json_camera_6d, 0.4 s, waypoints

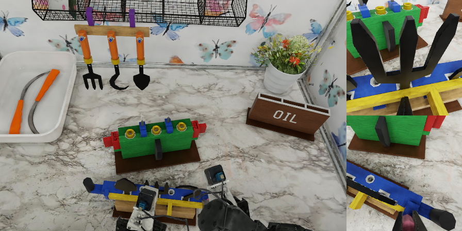R 79 198 588, -28 -12 95, 94 -24 25, 14. L -49 216 611, 24 -42 87, 95 27 -14, 0. Camera 698, 6 -59 -80
{"right": {"position": [0.079, 0.198, 0.588], "rotation": [-0.199, -0.964, -0.177, 0.938, -0.239, 0.249], "gripper": 0.014}, "left": {"position": [-0.049, 0.216, 0.611], "rotation": [0.175, -0.866, -0.468, 0.954, 0.267, -0.138], "gripper": 0.000}}

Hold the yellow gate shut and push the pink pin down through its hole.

{"right": {"position": [0.080, 0.202, 0.592], "rotation": [-0.195, -0.964, -0.178, 0.939, -0.236, 0.249], "gripper": 0.000}, "left": {"position": [-0.051, 0.216, 0.611], "rotation": [0.184, -0.867, -0.464, 0.954, 0.272, -0.129], "gripper": 0.000}}
